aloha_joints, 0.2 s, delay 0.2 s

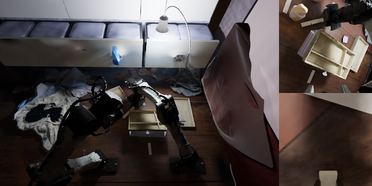R joints 36 144 126 -72 -13 78, 369 67 24, -13 19 -97, -68 -74 -5, 17. L joints -44 61 93 -88 -10 -77, 166 133 338, 52 -26 -81, 44 -74 51, 32. Camera -132 49 943, 56 -2 -83, -1 -100 2
[-0.766, 1.063, 1.632, -1.539, -0.181, -1.342, 0.34, 0.633, 2.512, 2.204, -1.260, -0.235, 1.369, 0.18]

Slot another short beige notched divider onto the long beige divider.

[-0.805, 1.080, 1.648, -1.549, -0.242, -1.319, 0.35, 0.492, 2.100, 2.016, -1.170, -0.651, 0.928, 0.13]
